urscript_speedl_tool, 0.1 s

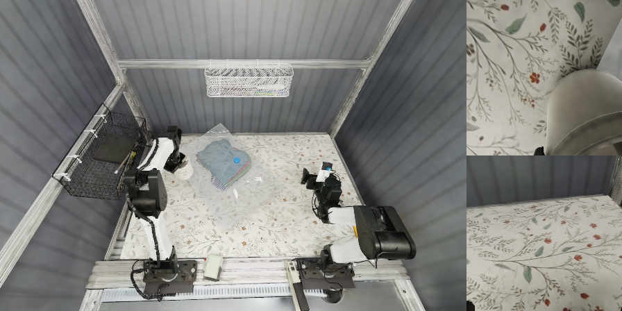R 388 756 506, 11 24 96, 99 3 -12, 95. L -291 764 529, -22 97 11, 46 0 89, 5. Camera 885, 0 78 63, 100 0 0

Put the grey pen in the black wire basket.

speedl(in_tool([0.000, 0.000, 0.000, 0.00, 0.00, 0.00]), a=5) # right
rq_move(0) # right
speedl(in_tool([-0.017, -0.027, 0.066, 0.08, -0.07, 0.10]), a=5) # left
rq_move(255) # left
